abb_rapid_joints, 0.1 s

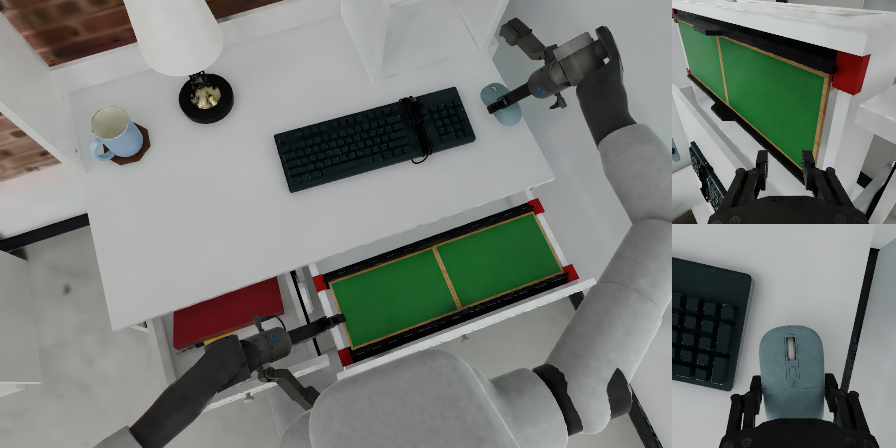R joints 80 58 -86 -50 53 57 37, 545 -512 69, 33 7 -94, 19 -98 -1, 57. L joints -20 60 64 -125 55 -23 -27, 225 3 9, 9 -77 -64, 0 64 -77, 32. Camera 105 44 1028, 30 -11 -95, -34 -94 0
T_ROB_R: MoveAbsJ [80.4,57.6,-86.1,-50.2,53.4,57.3,37.0], vmax, fine, tool0;
T_ROB_R: g_MoveTo 56.9;
T_ROB_L: MoveAbsJ [-20.4,60.2,63.9,-125.3,54.7,-22.8,-26.8], vmax, fine, tool0;
T_ROB_L: g_MoveTo 31.6;

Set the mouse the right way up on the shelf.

T_ROB_R: MoveAbsJ [79.9,60.2,-85.7,-53.6,54.3,57.8,35.9], vmax, fine, tool0;
T_ROB_R: g_MoveTo 39.6;
T_ROB_L: MoveAbsJ [-21.3,61.3,62.8,-125.7,49.5,-23.2,-29.8], vmax, fine, tool0;
T_ROB_L: g_MoveTo 32.0;
